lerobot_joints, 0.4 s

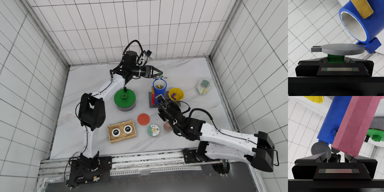R joints 59 58 37 -9 43 -3, 252 -106 210, 91 20 -37, -35 86 -39, 37. L joints -30 123 105 -6 60 -29, 413 -100 259, -3 -98 -20, 64 13 -75, 35. Camera -121 13 933, 50 -2 -86, -7 -100 -2
{"right_j1.pos": 59.3, "right_j2.pos": 57.6, "right_j3.pos": 36.9, "right_j4.pos": -9.4, "right_j5.pos": 42.9, "right_j6.pos": -3.4, "right_grip.pos": 39, "left_j1.pos": -29.7, "left_j2.pos": 122.9, "left_j3.pos": 105.0, "left_j4.pos": -6.3, "left_j5.pos": 59.9, "left_j6.pos": -29.1, "left_grip.pos": 37}

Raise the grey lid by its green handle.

{"right_j1.pos": 59.3, "right_j2.pos": 57.6, "right_j3.pos": 36.9, "right_j4.pos": -9.4, "right_j5.pos": 42.9, "right_j6.pos": -3.4, "right_grip.pos": 39, "left_j1.pos": -27.2, "left_j2.pos": 131.8, "left_j3.pos": 120.9, "left_j4.pos": -20.7, "left_j5.pos": 67.6, "left_j6.pos": -46.6, "left_grip.pos": 30}
